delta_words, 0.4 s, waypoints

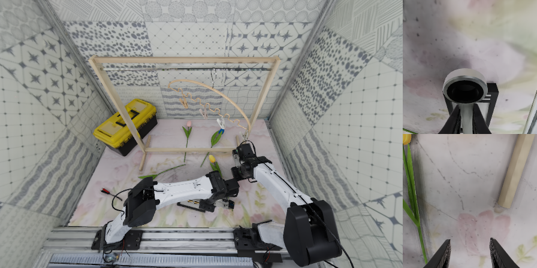R 197 726 311, -3 97 26, 97 -4 24, 47. L 21 748 184, -15 99 5, -24 2 -97, 16. Camera 794, 0 78 63, 100 0 0

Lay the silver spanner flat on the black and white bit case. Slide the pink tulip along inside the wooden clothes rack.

R left 5 up 2 near 4 tipaway 1 ccw 1 tipleft 2 open 1 L left 4 down 14 near 5 tipnear 1 tipleft 1 close 16
